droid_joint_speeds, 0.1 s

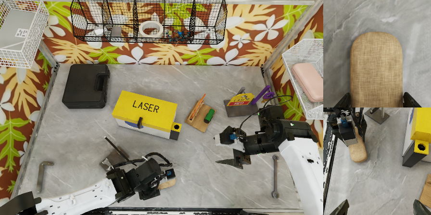R joints -5 81 68 -80 -47 -94, 232 -199 202, 3 74 -67, 100 -4 0, 78. L joints -60 88 41 -17 7 13, 147 11 36, 11 -44 -89, -96 -27 1, 62. Camera 66 -2 834, 46 -1 -89, 1 -100 1

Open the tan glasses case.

[0.00, 0.00, 0.00, 0.00, 0.00, 0.00, 0.18, 0.00, 0.00, 0.00, 0.00, 0.00, 0.00, 0.41]
